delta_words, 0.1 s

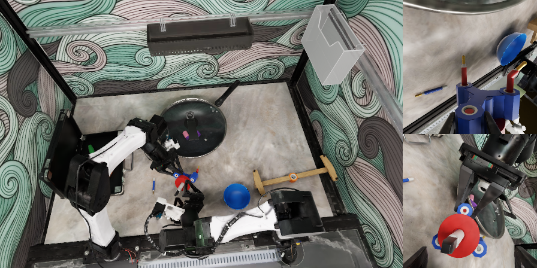R -84 802 253, -27 31 91, 44 -80 41, 85. L -111 841 340, 56 75 -35, 81 -58 6, 26. Camera 968, -2 86 52, 100 3 0

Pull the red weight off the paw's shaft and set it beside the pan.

R right 8 down 6 tipaway 2 cw 5 open 1 L right 5 up 12 near 3 tipnear 1 tipright 2 close 26
